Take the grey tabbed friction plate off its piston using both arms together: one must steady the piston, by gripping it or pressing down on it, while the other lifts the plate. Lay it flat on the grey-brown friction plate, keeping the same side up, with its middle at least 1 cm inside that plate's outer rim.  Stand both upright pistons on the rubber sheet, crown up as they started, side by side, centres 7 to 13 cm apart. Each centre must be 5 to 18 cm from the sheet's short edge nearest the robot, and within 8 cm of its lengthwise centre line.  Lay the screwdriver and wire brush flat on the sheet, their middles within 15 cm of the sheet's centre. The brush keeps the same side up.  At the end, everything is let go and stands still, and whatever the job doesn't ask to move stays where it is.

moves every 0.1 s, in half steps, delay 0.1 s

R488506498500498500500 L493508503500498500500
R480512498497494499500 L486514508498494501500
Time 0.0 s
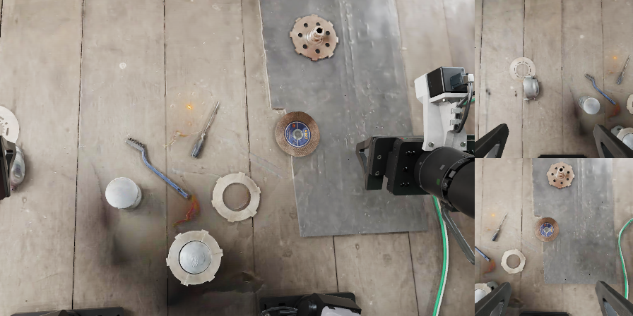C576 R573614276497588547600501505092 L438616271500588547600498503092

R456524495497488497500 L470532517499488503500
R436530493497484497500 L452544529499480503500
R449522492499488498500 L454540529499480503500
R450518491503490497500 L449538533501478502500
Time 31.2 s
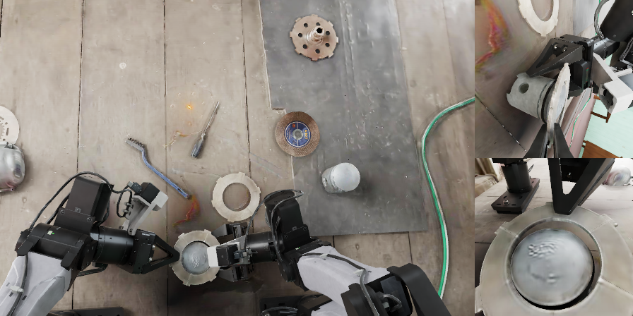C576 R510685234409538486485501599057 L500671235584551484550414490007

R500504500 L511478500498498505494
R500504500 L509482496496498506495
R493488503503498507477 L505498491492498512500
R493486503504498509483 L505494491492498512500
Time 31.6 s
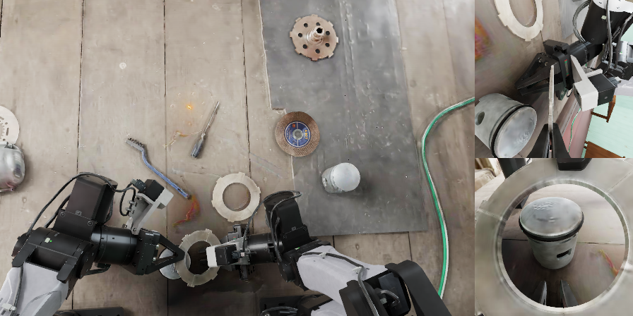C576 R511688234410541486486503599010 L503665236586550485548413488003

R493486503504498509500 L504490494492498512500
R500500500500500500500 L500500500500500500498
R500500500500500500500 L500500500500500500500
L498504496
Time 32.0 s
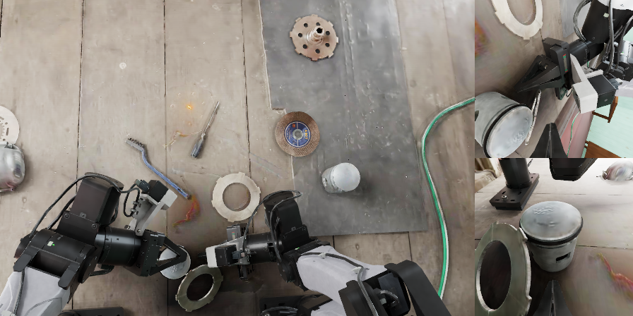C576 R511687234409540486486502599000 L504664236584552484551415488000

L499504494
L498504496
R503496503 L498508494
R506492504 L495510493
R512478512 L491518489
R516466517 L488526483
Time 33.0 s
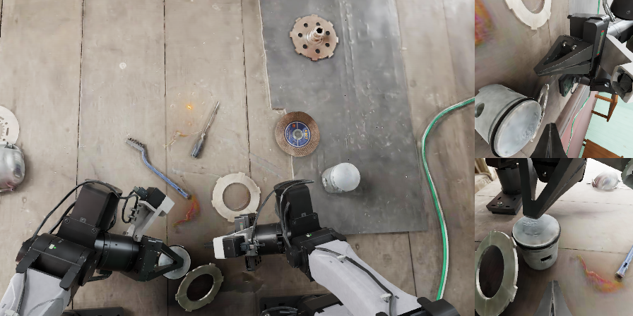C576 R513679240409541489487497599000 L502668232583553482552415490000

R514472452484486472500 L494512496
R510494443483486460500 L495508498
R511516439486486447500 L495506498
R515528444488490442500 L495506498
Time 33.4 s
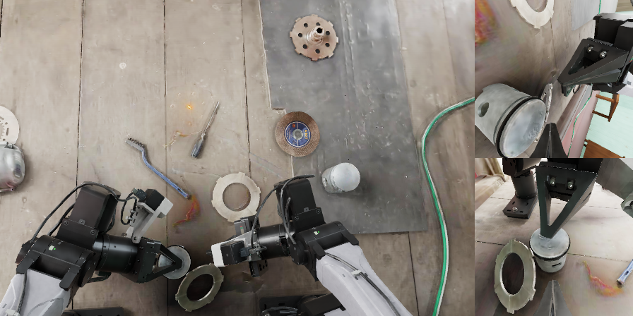C576 R514673235415549481478501598000 L502669232583553483552415489000

R521532454495498437500 L494506496
R525534463501502436500 L496506495
R528530475510506437500 L496506495
R530528485514512437500 L496506495
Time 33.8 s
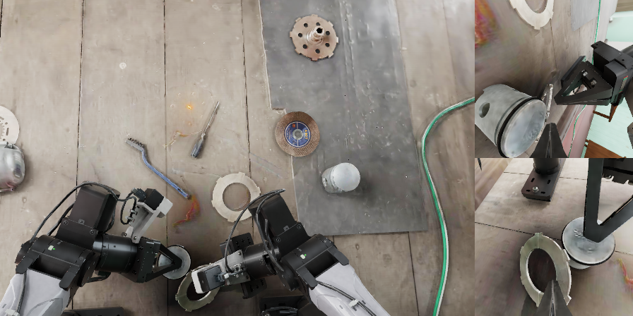C576 R514676225432568473470508595000 L501669232583553483551415489000

R533522495525516441500 L496506495
R533518501531520445500 L496506495
R533508512539524453500 L496506495
R531502521545528459500 L496504495
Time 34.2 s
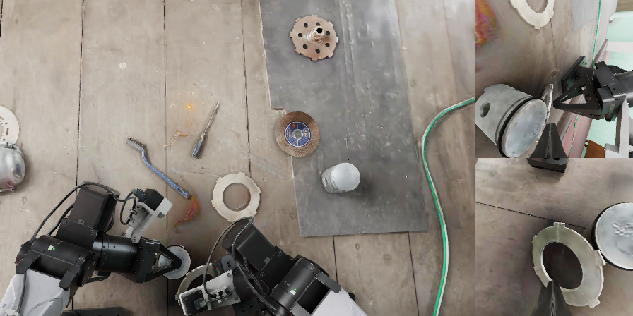C576 R516679219451585480469505595000 L501670232583553483551415489000

R527490532552532469500
R521482539556536478500
R513470545559538490500
R508462549559540501500
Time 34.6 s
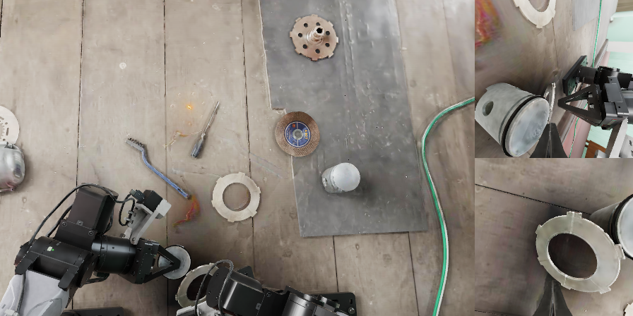C576 R519679217464593500472490596000 L501670232583553483551415488000

R502456551555540511500
R500454550549538518500
R499458548543536519500
R502468545534530514500
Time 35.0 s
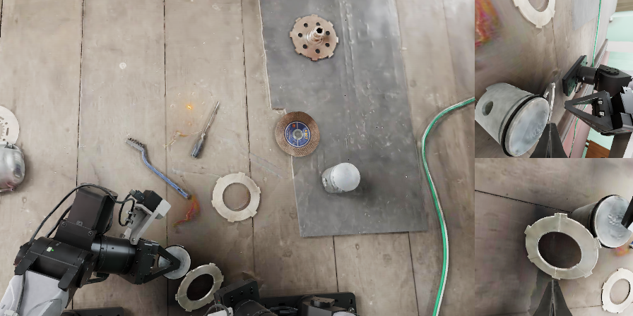C576 R518675217461589522481469593000 L501670232584552483551415488000

R502472540530528515500
R501472539532526519500
R499470533531524521500
R502478534528522520500
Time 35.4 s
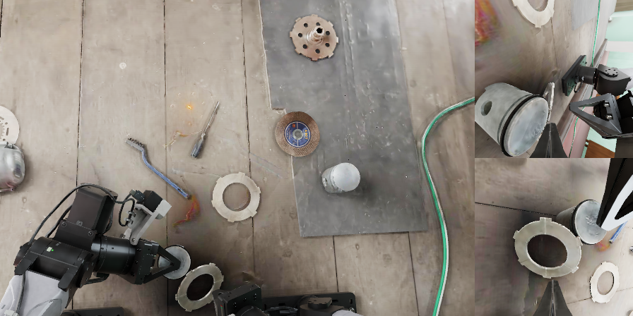C576 R517671218456584533489459590000 L501670232584552483551415488000

R502482534525522518500
R502484534522520515500
R498484531516518513500
R498486531516516511500
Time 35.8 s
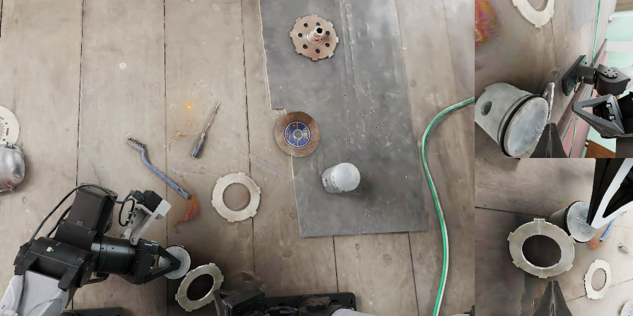C576 R518670219454580539493453588000 L501670232584552483551415488000

R499488529513514510500
R498488527513514510500
R498488527513514510500
R498488527513512510500
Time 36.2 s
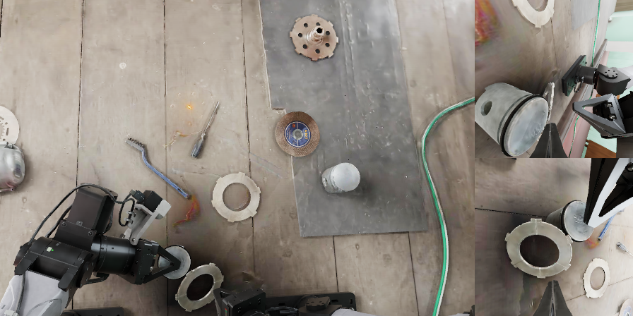C576 R518670219454579540494452588000 L501670232584552483551415488000

R498490525513512510500
R498490525513512510500
R498488525513512510500
R498488525513512510500
R498488525513512510500
R498488525513512510500
R498488525513512510500
R497488523513510510500
R496488521512510508500
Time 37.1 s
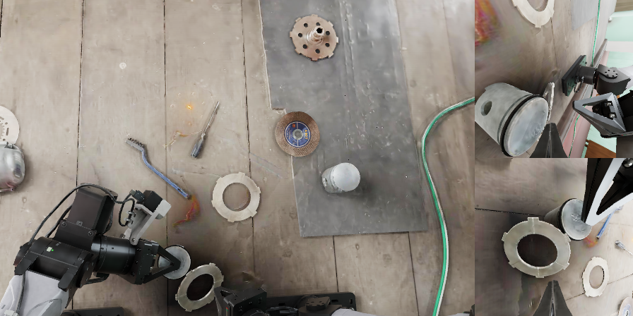C576 R518670220454578542497451587000 L501670232584552483551415488000

R496490517509508507500
R495490513507506506500
R497492512507504506500
R497492512506504504500
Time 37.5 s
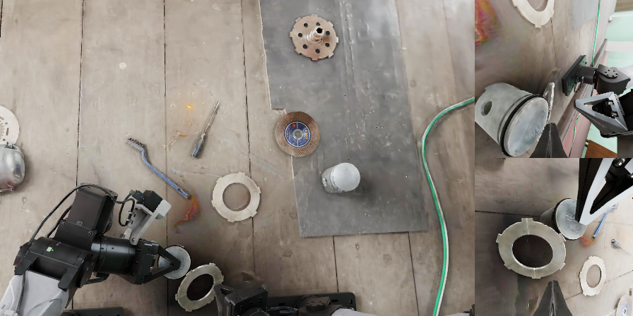C576 R518670221454577544499450587000 L501670232584552483551415488000

R497492512506504504500
R497492512506504504500
R496492511506504504500
R496492511506504504500
R496492511506504504500
R495496513506504504540
R491498515506504504540
R485506520508502503530
R479514522507500501507
R474520526507500501500 L500502500
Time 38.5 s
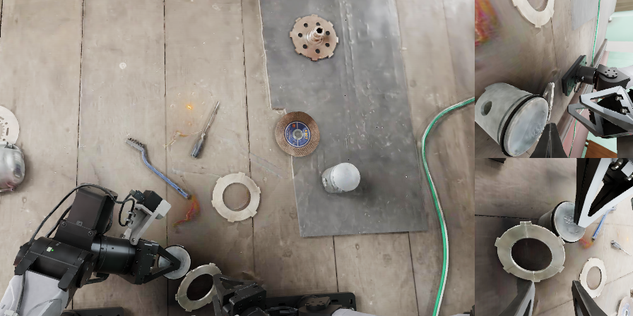C576 R517670222453576545501450586043 L501670232584552483551415488000

R469526524506496499500
R472518516503494501500
R471516513502494504500 L499504503
R468512512502494506500 L499506503
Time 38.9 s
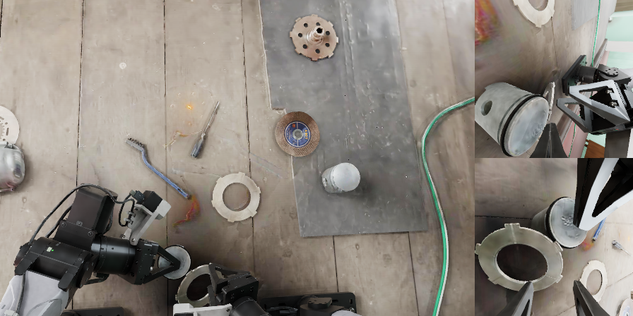C576 R515675226455576547501448585045 L501670232584552483551415488000

R472514512502494504500 L498506501
R477514512 L498510501
R479510511502496504500 L496510502
R480508509 L497510503
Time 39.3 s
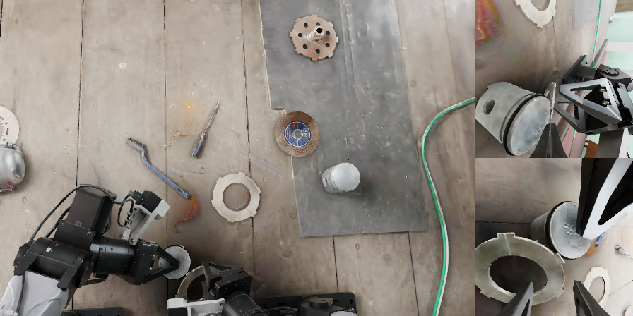C576 R513678227455576546500448585045 L500670232584552484551415489000

R482506508 L497514503
R485504506 L496516502
R490504507 L496516502
R492502506 L497514503
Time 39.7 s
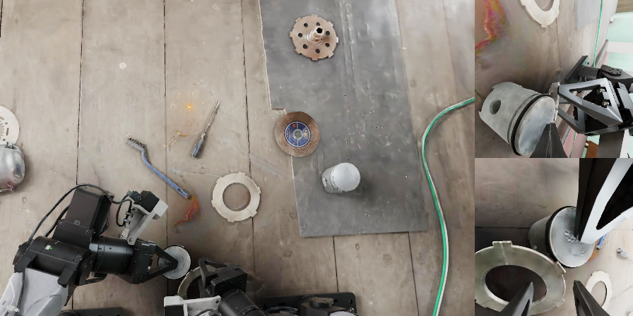C576 R511679228454576546500448585045 L500672232584552484551415489000

R493502505 L499512503
R495502504 L499514503
R494502502 L498514501
R497502503 L498514501
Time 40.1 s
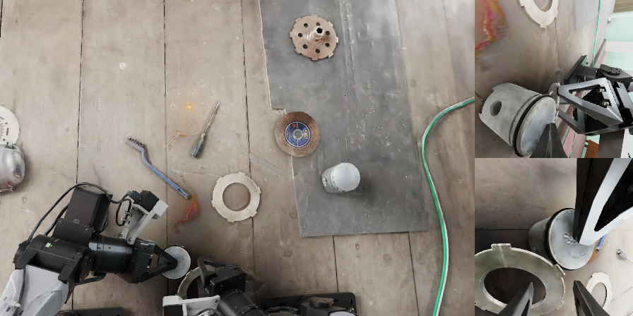C576 R510679228453575546500448585045 L500672232585551484549414488000

R497502503 L496514502
R497502503 L496514502
R497502503 L496514502
R497502503 L496514502
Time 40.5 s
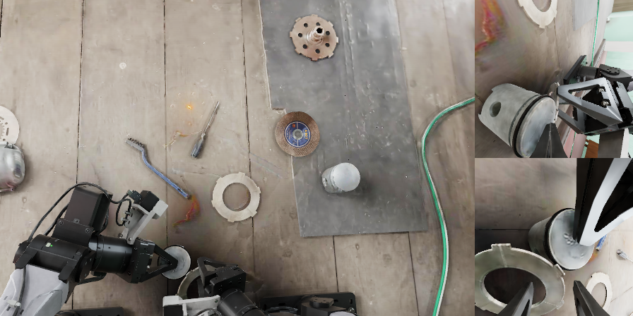C576 R510679228453575546500448585045 L500672232585550484549414488000

R497502503 L496514502
L496514502
L496514502501500506500
L496514502501500506500
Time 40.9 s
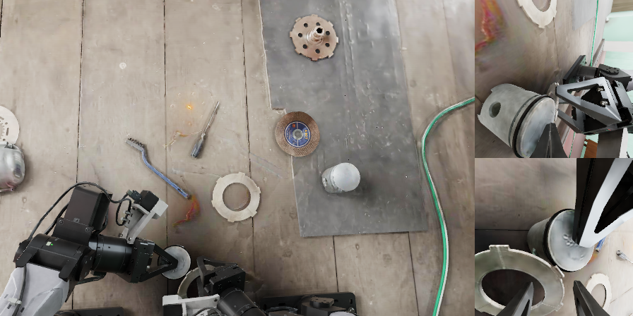C576 R510679228453575546499447585045 L500672232585550483548413488000

L496514502501500506500
L496514502501500506500
L496514502501500506500
L496514502501500506500
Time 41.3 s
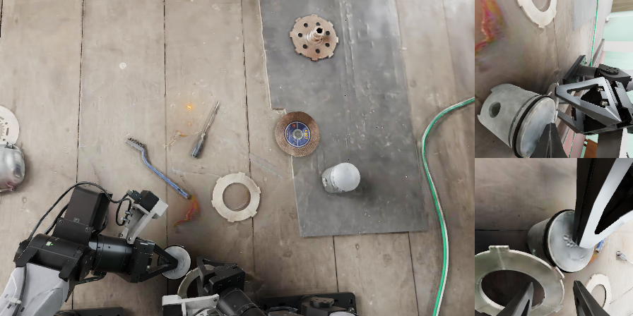C576 R510679229453575546499447585045 L500672232585549483548413488000

L496512502501500506500
L496512500501500506500
L496512500501500508500
R500500500500500500495 L494514501501500508507
R500500500500500500495 L494514501501500508500
